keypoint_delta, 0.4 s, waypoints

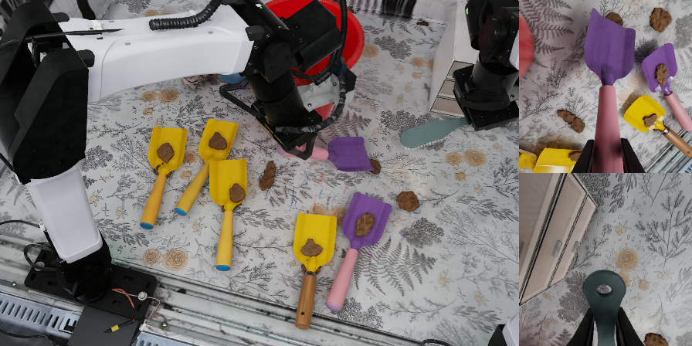R 353 619 479, 23 95 21, 19 17 -97, 21. L 56 601 408, 30 95 -5, 49 -20 -85, 24. Camera 729, -1 86 51, 100 1 0

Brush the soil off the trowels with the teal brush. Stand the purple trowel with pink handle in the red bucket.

R509494500505503481497497522 L499501499487505519511495479
